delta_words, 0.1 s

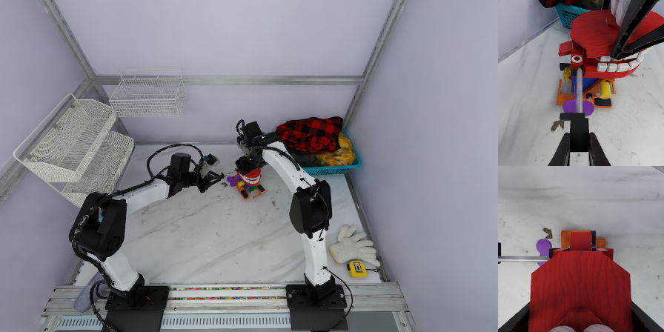R 5 709 551, -22 92 32, 84 1 54, 80. L -129 738 518, 73 54 43, 53 -3 -85, 17. Camera 883, 0 79 62, 100 -1 0

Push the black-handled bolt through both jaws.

R right 4 up 1 away 2 tipaway 1 cw 1 tipright 1 close 42 L right 2 up 14 away 3 tipaway 3 cw 1 tipright 1 close 17
